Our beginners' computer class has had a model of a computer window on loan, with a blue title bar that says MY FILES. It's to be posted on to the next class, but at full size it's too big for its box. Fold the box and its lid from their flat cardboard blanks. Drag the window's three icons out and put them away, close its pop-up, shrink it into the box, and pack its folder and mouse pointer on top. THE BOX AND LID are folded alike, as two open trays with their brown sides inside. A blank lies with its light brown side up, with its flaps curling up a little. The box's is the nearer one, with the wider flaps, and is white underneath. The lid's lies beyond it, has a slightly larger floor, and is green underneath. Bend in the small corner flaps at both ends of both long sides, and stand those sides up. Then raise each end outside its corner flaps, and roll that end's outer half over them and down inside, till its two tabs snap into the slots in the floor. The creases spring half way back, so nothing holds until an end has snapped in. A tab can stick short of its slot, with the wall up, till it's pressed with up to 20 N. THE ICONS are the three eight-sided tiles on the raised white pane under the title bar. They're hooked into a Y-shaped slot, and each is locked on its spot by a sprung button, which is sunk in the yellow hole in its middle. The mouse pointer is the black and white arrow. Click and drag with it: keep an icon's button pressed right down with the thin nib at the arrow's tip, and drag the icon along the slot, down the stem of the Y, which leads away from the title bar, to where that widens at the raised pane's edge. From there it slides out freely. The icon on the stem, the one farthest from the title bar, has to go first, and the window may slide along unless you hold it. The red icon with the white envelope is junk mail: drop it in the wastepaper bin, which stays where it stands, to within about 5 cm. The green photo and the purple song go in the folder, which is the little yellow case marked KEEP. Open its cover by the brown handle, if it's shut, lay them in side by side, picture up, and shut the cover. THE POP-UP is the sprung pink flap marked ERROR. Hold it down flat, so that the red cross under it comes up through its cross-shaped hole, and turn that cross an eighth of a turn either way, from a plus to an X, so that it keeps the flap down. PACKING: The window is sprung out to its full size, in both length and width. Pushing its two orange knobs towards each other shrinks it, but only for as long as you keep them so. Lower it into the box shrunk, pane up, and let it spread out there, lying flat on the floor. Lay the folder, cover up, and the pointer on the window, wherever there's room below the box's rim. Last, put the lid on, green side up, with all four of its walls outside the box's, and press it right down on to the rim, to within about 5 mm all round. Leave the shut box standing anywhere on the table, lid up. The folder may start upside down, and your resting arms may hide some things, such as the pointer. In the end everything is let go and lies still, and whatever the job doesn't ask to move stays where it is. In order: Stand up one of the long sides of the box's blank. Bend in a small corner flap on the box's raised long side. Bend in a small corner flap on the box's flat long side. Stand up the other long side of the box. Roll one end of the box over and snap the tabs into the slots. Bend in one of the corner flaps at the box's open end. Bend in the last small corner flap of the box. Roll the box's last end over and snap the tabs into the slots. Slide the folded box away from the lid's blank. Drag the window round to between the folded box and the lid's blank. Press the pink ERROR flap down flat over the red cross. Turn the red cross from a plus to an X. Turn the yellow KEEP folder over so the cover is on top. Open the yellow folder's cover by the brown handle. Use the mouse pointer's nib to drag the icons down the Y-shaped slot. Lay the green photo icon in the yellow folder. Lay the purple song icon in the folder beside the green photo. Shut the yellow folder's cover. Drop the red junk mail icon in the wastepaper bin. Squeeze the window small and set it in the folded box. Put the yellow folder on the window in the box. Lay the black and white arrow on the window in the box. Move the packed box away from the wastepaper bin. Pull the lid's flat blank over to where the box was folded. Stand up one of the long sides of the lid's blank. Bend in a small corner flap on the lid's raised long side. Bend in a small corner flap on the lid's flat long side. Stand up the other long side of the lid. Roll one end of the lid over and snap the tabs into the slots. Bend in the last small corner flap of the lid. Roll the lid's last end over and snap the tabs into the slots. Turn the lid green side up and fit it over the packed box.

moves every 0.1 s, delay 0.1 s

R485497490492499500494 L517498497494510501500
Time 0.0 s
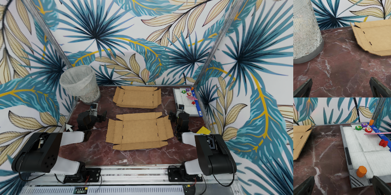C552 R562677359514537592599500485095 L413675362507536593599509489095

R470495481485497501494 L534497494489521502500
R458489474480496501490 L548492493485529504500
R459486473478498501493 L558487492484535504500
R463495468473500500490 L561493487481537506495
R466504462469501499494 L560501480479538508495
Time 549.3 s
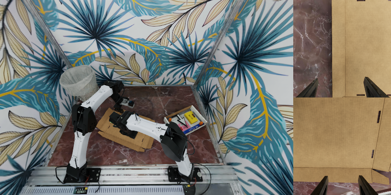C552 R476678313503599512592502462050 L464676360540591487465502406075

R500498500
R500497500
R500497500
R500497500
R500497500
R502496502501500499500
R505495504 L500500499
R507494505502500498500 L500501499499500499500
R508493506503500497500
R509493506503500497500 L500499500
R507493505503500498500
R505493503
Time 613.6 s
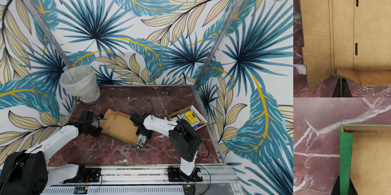C552 R498694316499600498407500537009 L420690326516594529592496462000

L515486513501498498500
L507472507500497498500
L500464502500496498500
L491466505499496494514
L483474508498497491506
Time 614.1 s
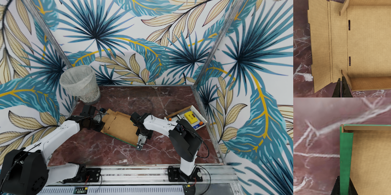C552 R498694316499600498407500537009 L424680332517593534592497462001

L477489517497497486505
L480500522498500483500
L486507522498503482500
L497506516499505485500
L500501517502505486505
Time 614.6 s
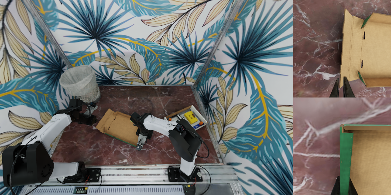C552 R498694316499600498407500537009 L412676340526590534594484470005

L501499516503504487505
L499500517502503488500
L497502516502502489500
L500501514502502490500
L501501511502502491500
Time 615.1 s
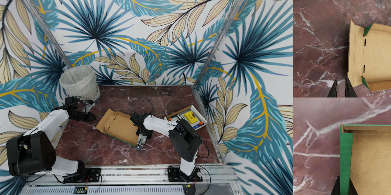C552 R498694316499600498407500537009 L409676345536586536592475469010

L501501511501502491500
L500502511501502492500
L500502511501501492500
L501503507501501492500
L503503505500501493500
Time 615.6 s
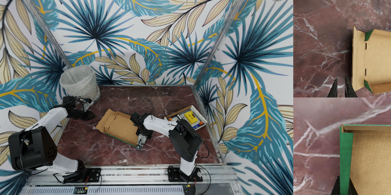C552 R498694316499600498407500537009 L407675348540584537590471468010

L504502504500502494500
L505502504500502495500
L505502503500502495500
L505504502499501495500
L505504502499501495500
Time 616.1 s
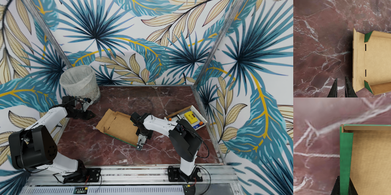C552 R498694316499600498407500537009 L407675349541583537590470467010

L505504501499501495500
L505504501499501495500
L505504501499501495500
L505504501499501495500
L505504501499501495500
L504503501499501496500
L502501501
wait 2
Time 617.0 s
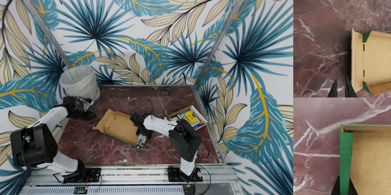C552 R498694316499600498407500537009 L408676349545582536588466467010

hold
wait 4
L500512500499500499500
L500524500499500497500
L500534501498500496508
L501540499498500495508
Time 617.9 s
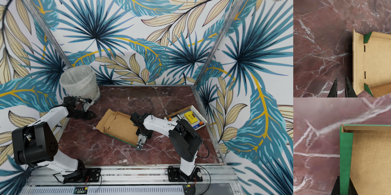C552 R498694316499600498407500537009 L408679350547581536587464467012

L502539500499500495508
L502537501500500495500
L507524499502500497500
L513512496
L519503494
